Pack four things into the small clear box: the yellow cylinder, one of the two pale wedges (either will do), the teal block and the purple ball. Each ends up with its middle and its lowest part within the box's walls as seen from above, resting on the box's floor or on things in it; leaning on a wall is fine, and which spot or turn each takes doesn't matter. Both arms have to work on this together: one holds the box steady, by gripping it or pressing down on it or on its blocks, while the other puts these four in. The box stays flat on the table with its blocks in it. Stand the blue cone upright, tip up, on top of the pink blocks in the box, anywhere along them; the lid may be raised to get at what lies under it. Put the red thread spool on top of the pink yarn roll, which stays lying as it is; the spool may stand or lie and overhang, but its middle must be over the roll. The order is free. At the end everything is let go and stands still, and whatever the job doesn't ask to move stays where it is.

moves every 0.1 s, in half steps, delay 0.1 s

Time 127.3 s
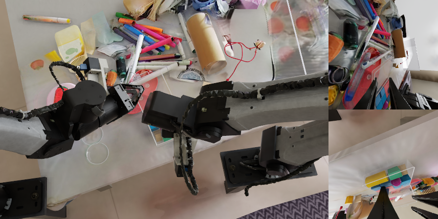C568 R512667306475591534403474497000 L490662323562543566558419498025

R513516492495500493500 L497514505
R513516492495500493500 L498508502
R513518492495500493500 L500504500
R509510493495498493500 L502500498
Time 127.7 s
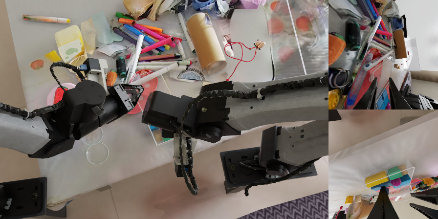C568 R512667306475591534403474497000 L490663324562543566558419498025

R503502493495498493500 L501494496
R506488489495498493500 L498476488
R508472487495500495500 L497460478
R523446490495512495500 L487436470
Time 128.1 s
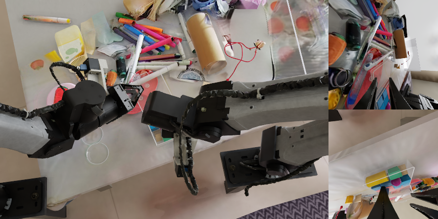C568 R512667306476591533403476497000 L489662324562543566558419498025

R535420501498526498500 L480424461
R525430506500524502500 L479454469497496505500
R521456507500518498500 L481490479493494507500
R517484505501510494500 L484522488490494512500
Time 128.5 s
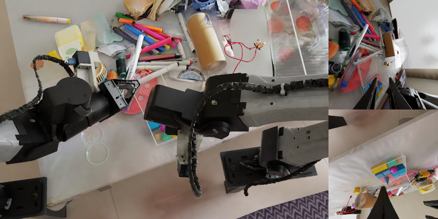C568 R515658304477592533403475503000 L488649320565538566555417494025

R509488507501508496500 L489522492491496509500
R499486508502506500500 L495512493495496505500
R497484509502506502500 L497504494
R495486507
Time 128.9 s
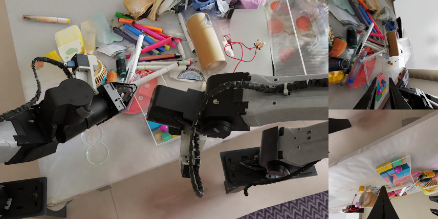C568 R517658304481593532403478506000 L487651319562543566559419498025

R497490507
R499496504 L500494502
L502492502
L504490501
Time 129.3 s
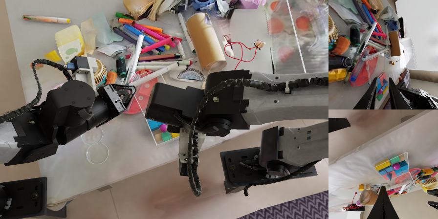C568 R516657305480592533403477507000 L486653319560545566560420500025

L504492501
L504492501
L502492502
L504492501
L502494502
L502496502
L502496502
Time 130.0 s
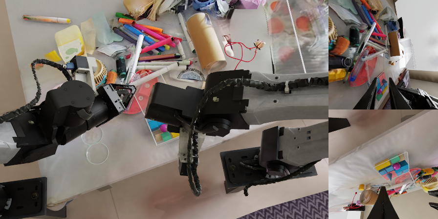C568 R516657305481592534403477507000 L486652319561544566559419499025

R516486510500508500540 L492484485500502500535
R531474519500516500540 L483472468500502500535
R564448537500530500540 L462454437500500500519
R588432545500538500522 L440454414
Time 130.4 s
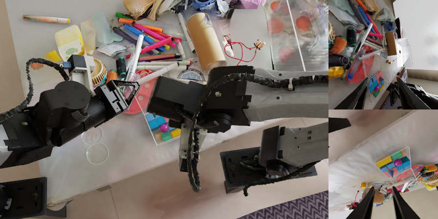C568 R519654307482592535404477513041 L486646316563540566556417497059

R607422550500544498514 L420468399494496511500
R615424547497544494500 L410482401491494518500
R584456521495526491500 L425520437490490524500
R548484499494506489500 L446544476490488528500
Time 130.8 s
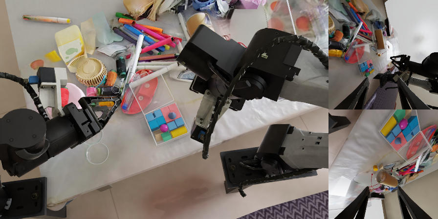C568 R533641317489590541413472540059 L479630299570532564548413492059

R520506483492492489500 L466548505492486526500
R508508485495492493500 L477538508495490519500
R502506490495494497500 L487520506496494511500
R501504492498494498500 L491512505497496509500
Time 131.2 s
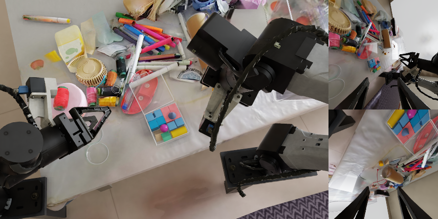C568 R537640317494591540413476542059 L475634297564540565556417496059

R501504494 L494508503499498506500
R501504494 L497504505
R501504496 L499502504
R501504496
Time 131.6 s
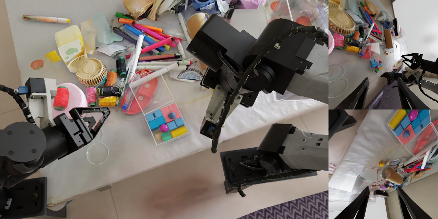C568 R537640317494592539412476541059 L474635297562542566558419498059

R502504498
R502504498
R502504498
hold
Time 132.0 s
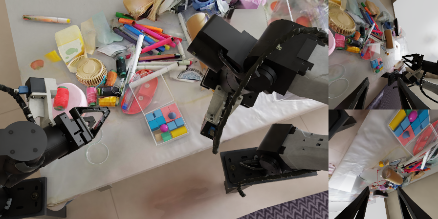C568 R537640317493592539412476540059 L474636298562543566558419498059

hold
hold
hold
hold
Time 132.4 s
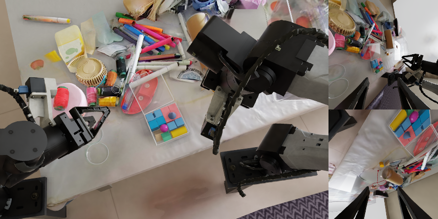C568 R537640316493592539411477540059 L474636298562543566558419498059

hold
hold
hold
hold
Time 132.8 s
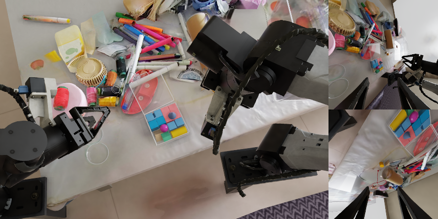C568 R537640316493592539411477540059 L474636298562543566558419498059

hold
hold
hold
hold
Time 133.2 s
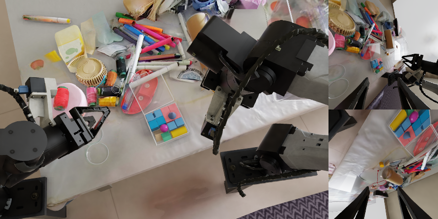C568 R537640316493592539411477540059 L474636298562543566559419498059

hold
hold
hold
hold
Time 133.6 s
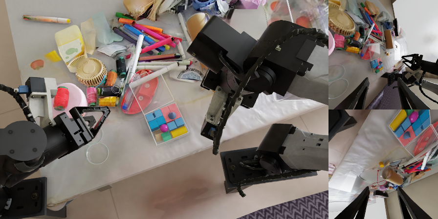C568 R537640316493592539411477540059 L474636298562543566558419498059

done
